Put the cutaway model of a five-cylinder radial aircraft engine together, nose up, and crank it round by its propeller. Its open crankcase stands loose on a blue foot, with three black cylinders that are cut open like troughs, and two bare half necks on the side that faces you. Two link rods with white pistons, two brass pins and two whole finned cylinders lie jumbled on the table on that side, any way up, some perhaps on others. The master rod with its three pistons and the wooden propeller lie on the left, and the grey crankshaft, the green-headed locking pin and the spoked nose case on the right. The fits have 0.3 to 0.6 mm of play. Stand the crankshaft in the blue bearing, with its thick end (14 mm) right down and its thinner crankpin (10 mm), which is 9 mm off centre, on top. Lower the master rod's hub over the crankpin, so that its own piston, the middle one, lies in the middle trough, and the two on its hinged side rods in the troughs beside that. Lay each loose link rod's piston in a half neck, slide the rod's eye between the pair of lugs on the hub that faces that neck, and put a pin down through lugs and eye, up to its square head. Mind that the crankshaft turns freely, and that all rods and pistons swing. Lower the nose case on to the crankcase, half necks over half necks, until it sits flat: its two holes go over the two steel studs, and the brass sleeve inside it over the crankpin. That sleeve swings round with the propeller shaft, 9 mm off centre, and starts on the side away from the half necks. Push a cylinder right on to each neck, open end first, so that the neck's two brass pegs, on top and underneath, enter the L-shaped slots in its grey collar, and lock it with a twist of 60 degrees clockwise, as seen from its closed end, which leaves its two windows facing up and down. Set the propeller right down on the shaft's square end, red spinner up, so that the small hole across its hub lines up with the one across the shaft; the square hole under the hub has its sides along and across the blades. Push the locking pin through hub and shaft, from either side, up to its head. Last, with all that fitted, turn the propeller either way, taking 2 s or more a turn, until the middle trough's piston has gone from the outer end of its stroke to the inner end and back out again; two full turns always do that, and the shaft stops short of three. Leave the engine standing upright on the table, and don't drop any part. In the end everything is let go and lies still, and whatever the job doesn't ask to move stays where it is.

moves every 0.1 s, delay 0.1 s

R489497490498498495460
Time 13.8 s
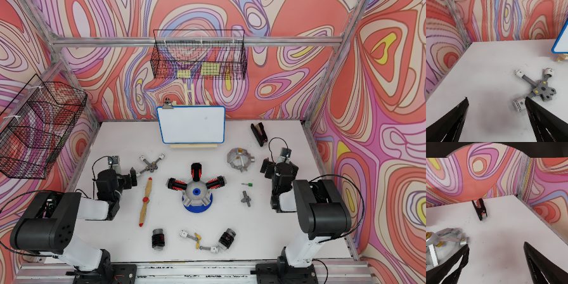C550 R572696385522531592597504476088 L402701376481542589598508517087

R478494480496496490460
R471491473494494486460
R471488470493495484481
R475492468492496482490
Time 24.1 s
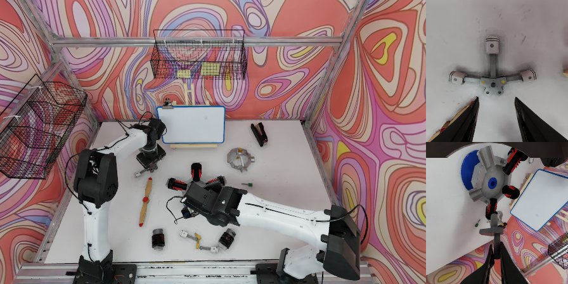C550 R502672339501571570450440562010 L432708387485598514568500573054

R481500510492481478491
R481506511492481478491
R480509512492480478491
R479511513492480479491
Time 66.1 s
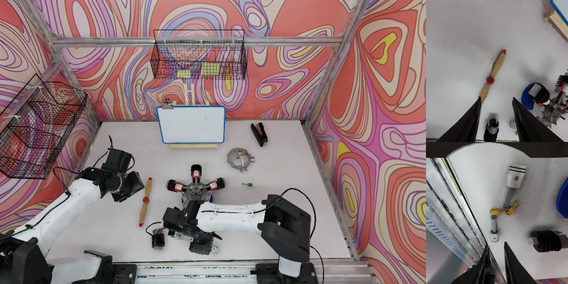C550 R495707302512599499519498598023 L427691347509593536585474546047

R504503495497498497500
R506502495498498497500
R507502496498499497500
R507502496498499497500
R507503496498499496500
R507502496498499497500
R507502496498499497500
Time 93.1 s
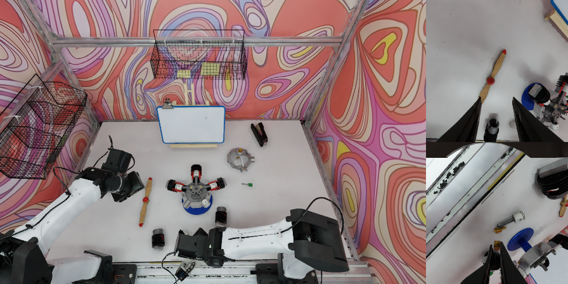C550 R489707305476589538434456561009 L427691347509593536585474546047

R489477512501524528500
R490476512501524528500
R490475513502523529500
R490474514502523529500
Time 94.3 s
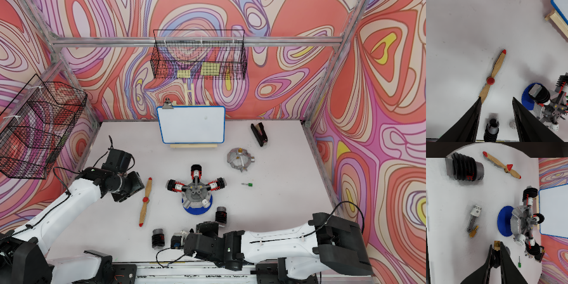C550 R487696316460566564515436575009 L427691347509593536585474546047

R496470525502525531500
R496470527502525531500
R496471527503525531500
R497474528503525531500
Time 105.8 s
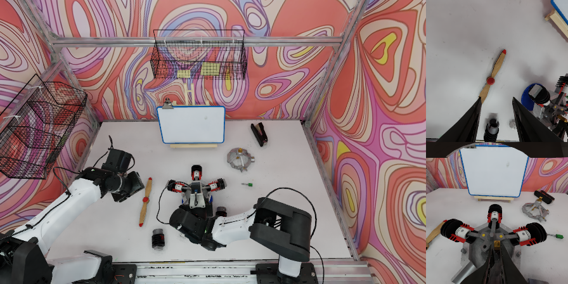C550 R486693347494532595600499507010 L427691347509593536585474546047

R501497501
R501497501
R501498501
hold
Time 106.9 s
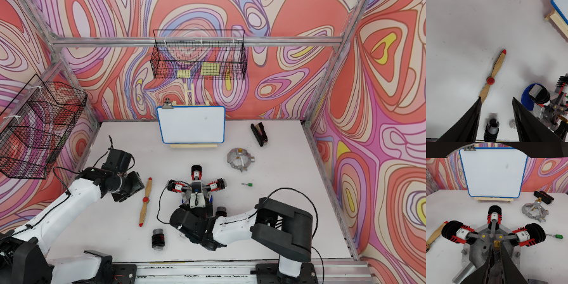C550 R486692347494531595600501506010 L427691347509593536585474546047

R500506499
R500508499
R500509499
R500509499
R500509499
R500509499
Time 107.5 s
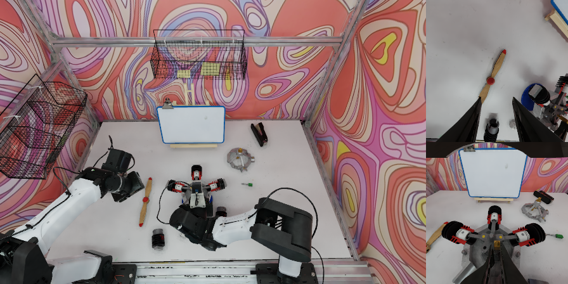C550 R486692347494531595600501506010 L427691347509593536585474546047

R500509499
R500508500
R500504500
hold
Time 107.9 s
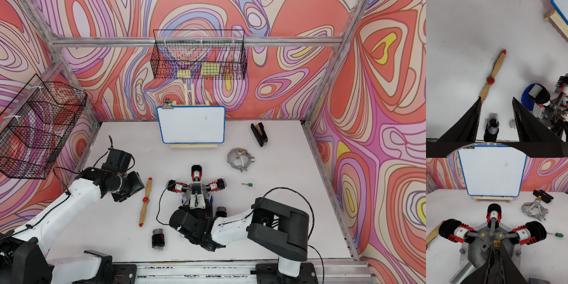C550 R487694347495531595600500505010 L427691347509593536585474546047

hold
hold
hold
hold
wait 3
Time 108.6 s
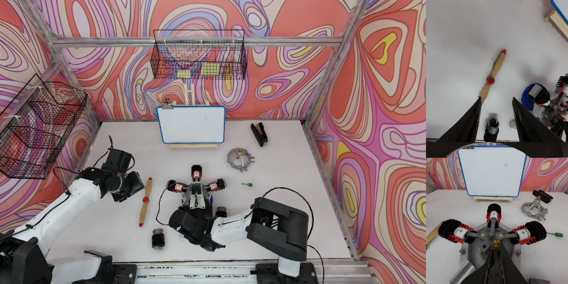C550 R487694347496531595600500505010 L427691347509593536585474546047

hold
hold
R500501500500500499514 L507502495499508502468
R500501500500500500506 L514504491498516505468
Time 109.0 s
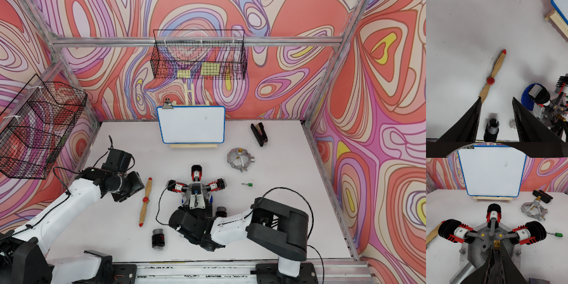C550 R487694347496531595600499505016 L428691347509593536586474544024

R500500501 L518505487497522507483
R500496502 L520506485496526509500
R500488496 L518505485496527510500
R499481489 L517504485497528510500
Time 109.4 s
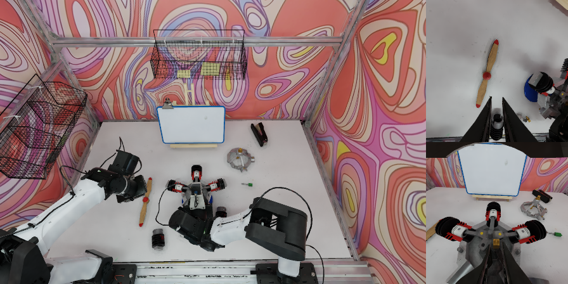C550 R487695347496532595600497505016 L434693343511595530595481526016

R504473484499501503500 L516501487498528510500
R509464483497502506500 L516500488498528509500
R526471492492506509500 L516500489498527509500
R540484501486509509500 L515500488498527509500
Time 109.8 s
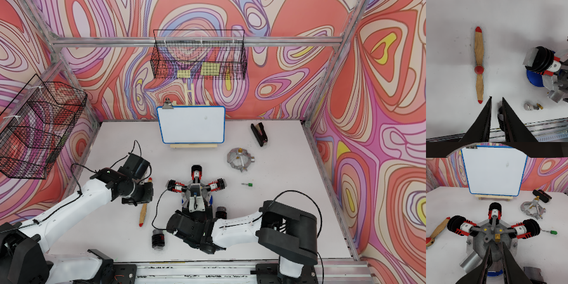C550 R488688342495535594600501505016 L440694339511596525599488499016

R536497503486508507500 L510500491499520507500
R540505504483508507500 L510499492499520507500
R540508501480506509500 L512500491498522508500
R532505500484504509500 L511499493499519507500
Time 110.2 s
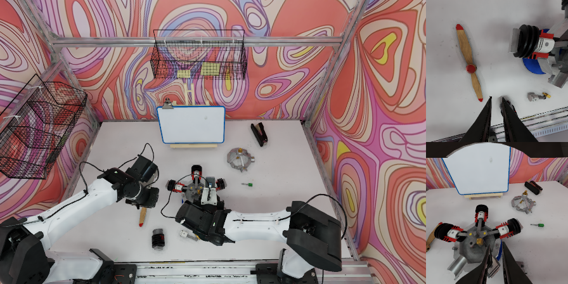C550 R501686344500550587599510494016 L445695335510597520597495475016

R536506500483505509500 L511500492499520507500
R538510499480505509500 L511500491499521507500
R531511497483504507500 L509499493499518506500
R535509497482504509500 L511500492498519506500
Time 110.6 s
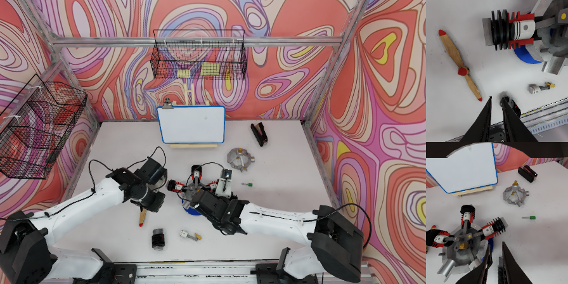C550 R512686346502563578597517484016 L449695333508598517591499458016

R535510496480503509500 L511500491498521507500
R530509496483503508500 L510500492499518506500
R532508496482503508500 L511500491498520506500
R531509494480501509500 L511500491498521506500
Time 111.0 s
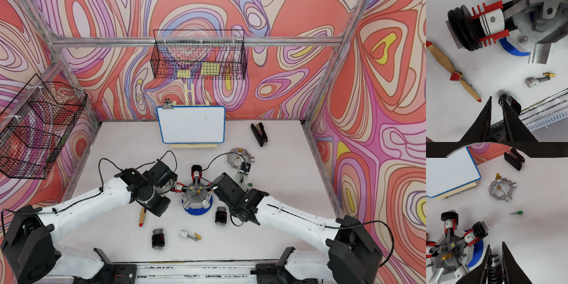C550 R521688347501573568594521475016 L453695330507599514583502444016

R526506496483501508500 L510500493498518505500
R526502497483501510500 L511500491498520506500
R524499497482499512500 L511500490498521506500
R521496499486500511500 L510500491499518505500
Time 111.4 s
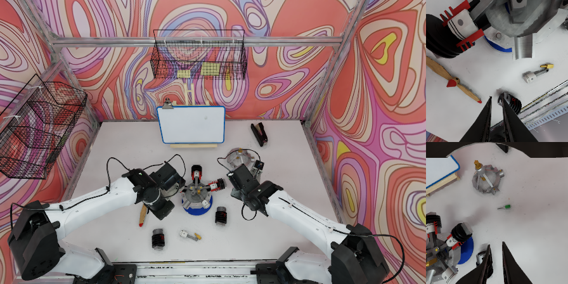C550 R536691348501586551589523460016 L458696327505599511569505427016

R523496499486500511500 L511501491498520506500
R523499497484498512500 L511502490498521506500
R520498499487499510500 L510501492498518506500
R507498497491496507500 L510503490498520506500
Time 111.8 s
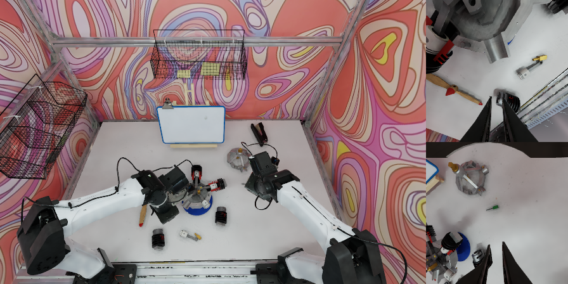C550 R546691350497592539584524451016 L462697325503600509555506417016

R493498494496493505500 L512504490498523506500
R492497496499494504500 L515506488497526507500
R495495500500496503500 L516508487497528508500
R496495501501497502500 L516509487497528508500
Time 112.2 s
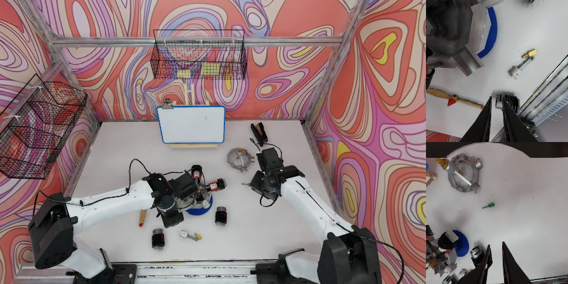C550 R544691348492594534585525453016 L468699321499600507532507405016

R497495501501498502500 L515510487497529508500
R497496502 L515511487497529508500
R499496502 L515511487496529508500
R499497501 L514511488496527507500
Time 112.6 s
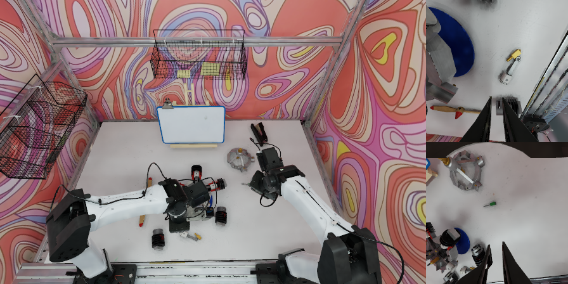C550 R543691348490593534585526455016 L473703318494600506507506400016

R500498501 L512509489497525507500
L508508491497521506500
L504504493498515505500
L503504495498512504500
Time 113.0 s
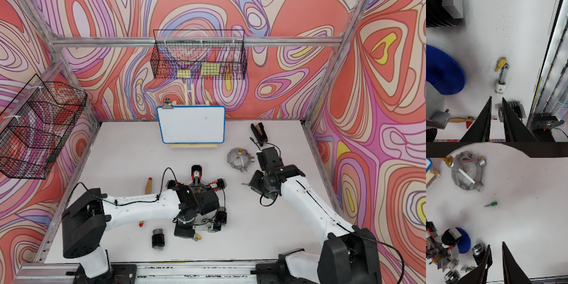C550 R543691348490593535586526455016 L478706315491599505485504401016

L502503495498511504500
L504504494498512505500
L504505493497512505500
L504505493497512505500
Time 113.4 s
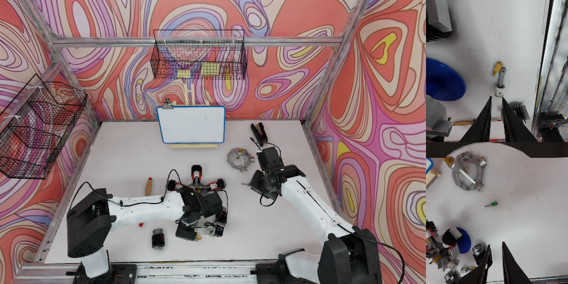C550 R543690348489593535586526455016 L480707314490599506475503403016

L501504494497510505500
L499503495498507504500
L497501496498505504500
L497501496498503503500
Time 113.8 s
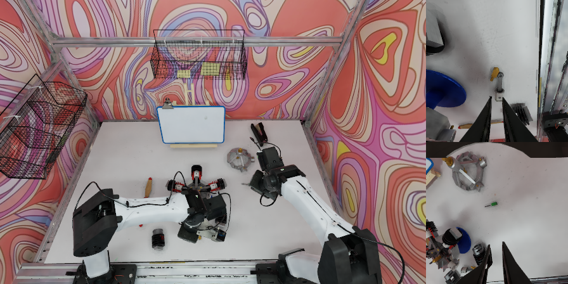C550 R543690348490593535586526455016 L481708313489599506470502405016

L497501497498502503500
L497501497499502503500
L497501497499502503500
L497500497
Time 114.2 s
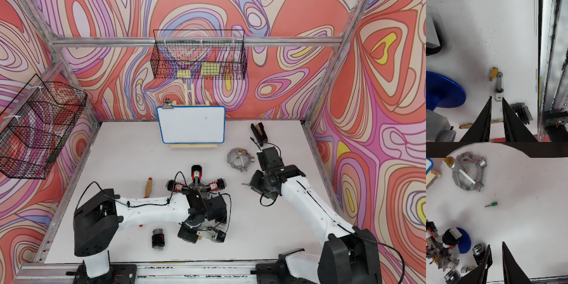C550 R543690348490593535585526455016 L481708312488599505468501405016

L498500499
hold
hold
hold
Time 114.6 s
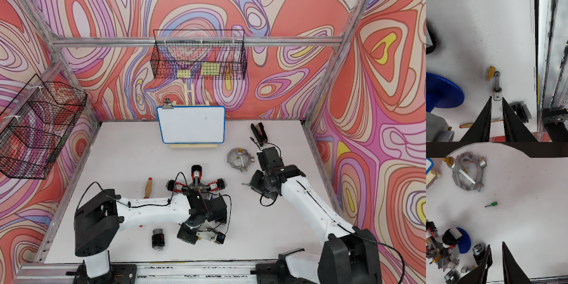C550 R543690348490593535585526455016 L480708312486599504467500406016

L501508499
L501514498501499499500
L501518498
L499516498
L499515499
L500514499
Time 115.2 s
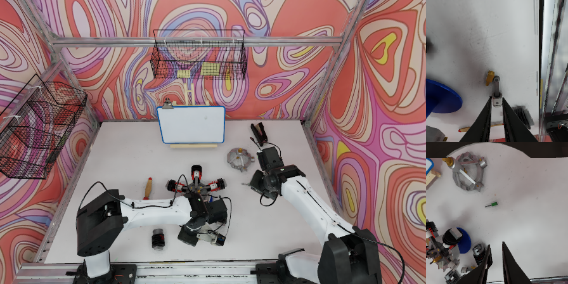C550 R543690348489593535585527455016 L481712312487599505466500406016

L499515499
L498514499
L498513499
L499512499
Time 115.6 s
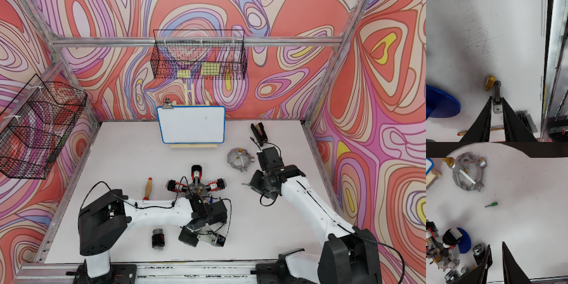C550 R543690348489593535585527455016 L481714312487599505466501406016

L498512499
L498512498
L497510498
L497508498
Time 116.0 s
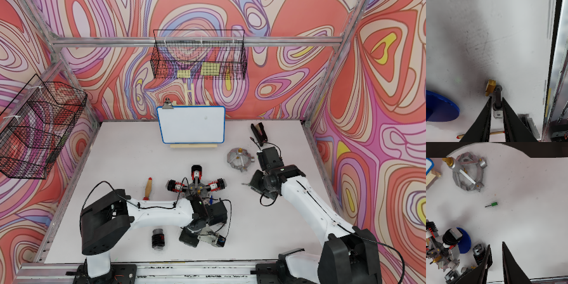C550 R543690348489593535585527455016 L481716312487599505466501406016

L497506498
L497506498
L496506498
L496506498
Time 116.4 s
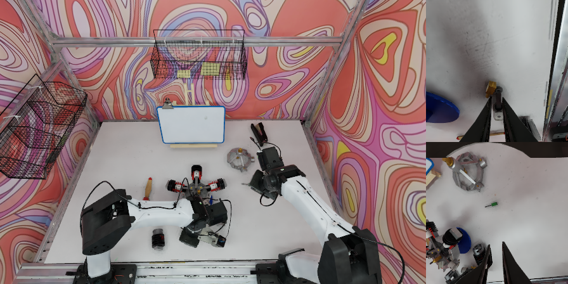C550 R543690348489593535585527455016 L481717312488599505466501406016

L497505498
L499502499
hold
hold
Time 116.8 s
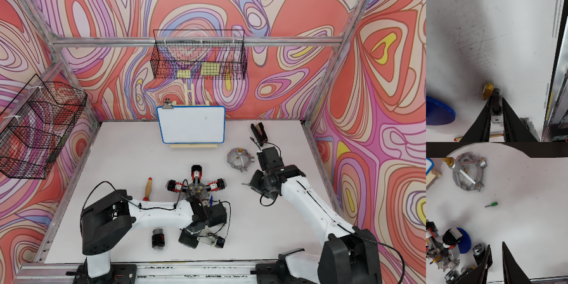C550 R543690348489593535585527455016 L480718311487599505468501405016

hold
hold
L500499500501500500484
L500499500501500500484
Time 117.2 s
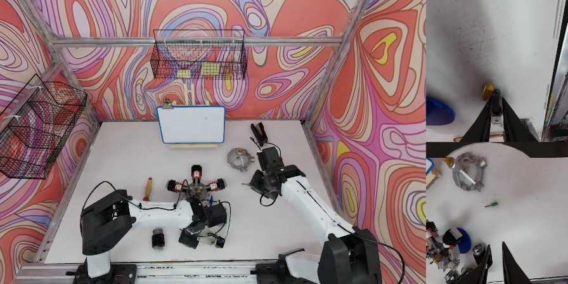C550 R543690348489593535585527455016 L480718311487599506468501405007

L500499500500500500493
L500500500500501500493
L500500500500500500493
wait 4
L500493501
L499486501
L500478503500497500493
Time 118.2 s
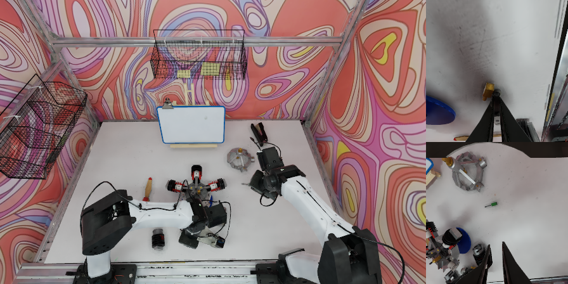C550 R543690348490593535585526455016 L480718311487599506468501405007

L501471506500494499493
L505463513501486496493
L505460517502479495493
L502459521501474495493
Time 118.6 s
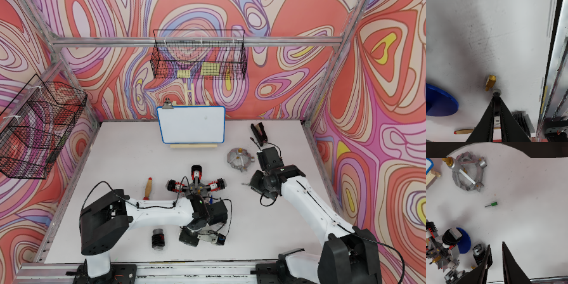C550 R543690348490593535585526455016 L481710315486599505479503402007

L501460520500471495493
L500464518500471496493
L500466516500471496493
L499470516500471496493
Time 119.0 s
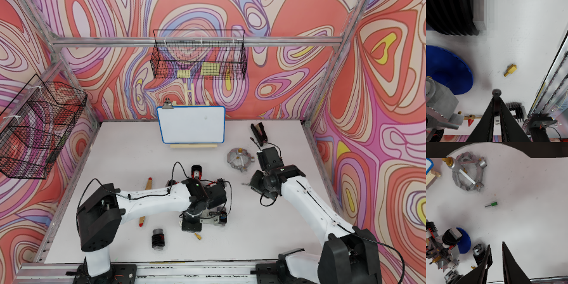C550 R543690348490593535585526455016 L481702321489599503507504400007

L498473517499470496493
L497475517499470496493
L498477518499470496493
L498480517499470496493
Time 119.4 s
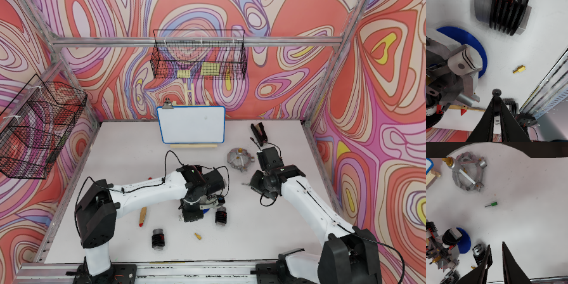C550 R543690348490593535585526455016 L480696327492600501535504406007

L497483517499470496493
L496488518498470497493
L495491518498470497493
L496494518498472497493
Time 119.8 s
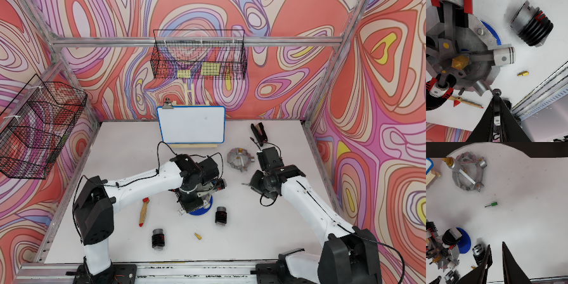C550 R543690348490593535585526455016 L478693332494600499557503418007

L497496516498474497493
L500496511499481498493
L501497509499485498493
L502498509499487497493
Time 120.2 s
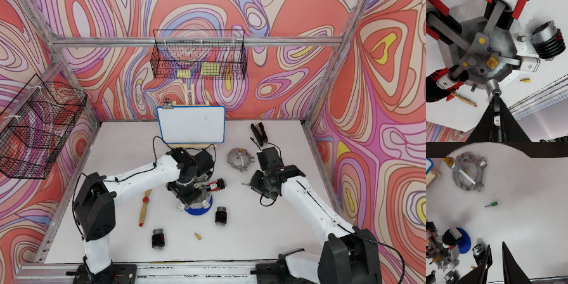C550 R543690348490593535585526455016 L476693336495600497573501431007

L501499509499488497493
L501500509500490498493
L503502507500493498493
L504504506500496498493
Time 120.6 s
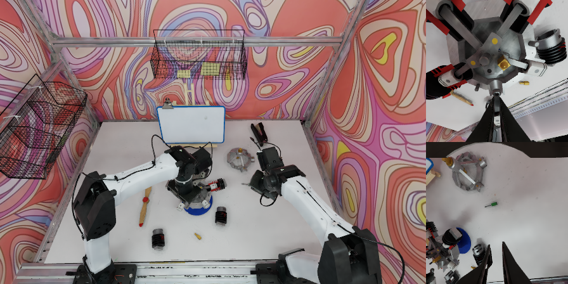C550 R543690348490593535585526455016 L476694337496600496579501439007

L504505505500497498493
L503506505
L502506504
L501505503
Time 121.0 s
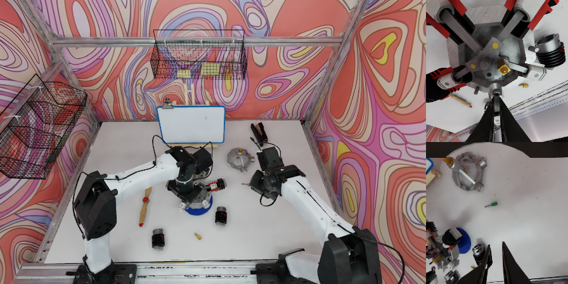C550 R543690348490593535585526455016 L476695337497600497579500439007

L501503503
L500502503
L500502503
L500502503
L500502502
